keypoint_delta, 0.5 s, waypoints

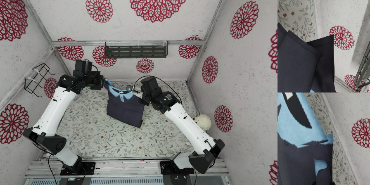R 14 532 458, -34 59 73, 37 -63 68, 12. L -211 506 538, 32 62 72, 1 -76 65, 11. Camera 875, 0 76 65, 100 0 0

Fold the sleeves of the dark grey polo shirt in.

R466649374488522460479545450 L463648411489598374479561378
